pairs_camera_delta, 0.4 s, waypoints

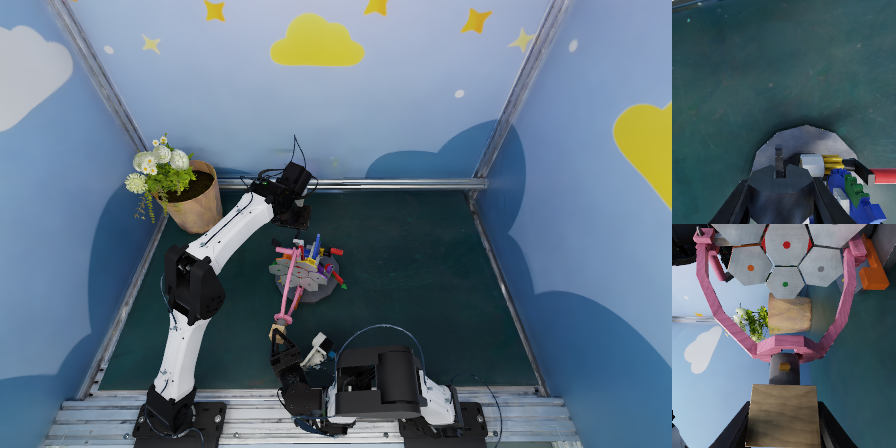R -141 275 772, -44 -69 58, 0 64 77, 38. L -113 -7 934, 9 22 97, 98 18 -13, 42. Camera 889, 0 -63 -77

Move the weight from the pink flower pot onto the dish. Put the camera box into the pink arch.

R: position x=+2 y=-1 z=+3 rotation rx=+0.1 ry=+0.4 rz=+0.0 grip=-38 | L: rotation rx=+0.0 ry=+0.0 rz=+0.1 grip=-42
